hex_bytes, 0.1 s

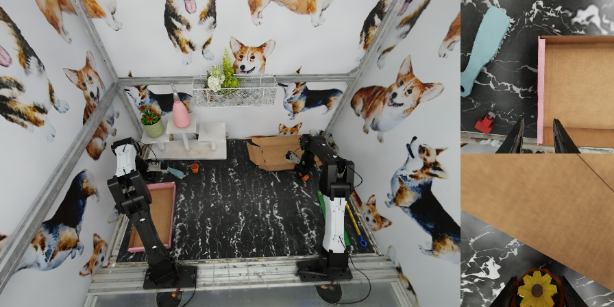R 391 867 586, 5 100 -8, 74 2 67, 42. L -383 799 521, 23 97 4, 11 2 -99, 30. Camera 895, 0 76 65, 100 0 0

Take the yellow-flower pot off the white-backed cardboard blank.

84C78478480D8657E2FFF800800800800800800AAE
